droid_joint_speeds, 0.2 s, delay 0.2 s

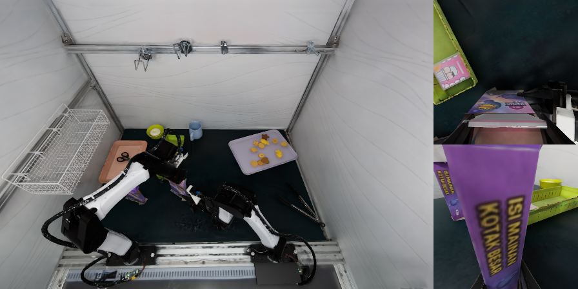R joints 56 133 39 88 -1 0, 265 97 46, 54 83 -11, 84 -55 -1, 26. L joints -31 87 75 -54 1 2, 305 122 183, 34 -23 -91, -55 -84 1, 72. Camera -125 -41 927, 63 -2 -78, -2 -100 1

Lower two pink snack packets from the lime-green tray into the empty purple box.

[0.02, 0.05, 0.01, 0.10, 0.03, 0.11, 0.78, 0.00, 0.18, 0.22, -0.17, 0.00, 0.01, 0.27]
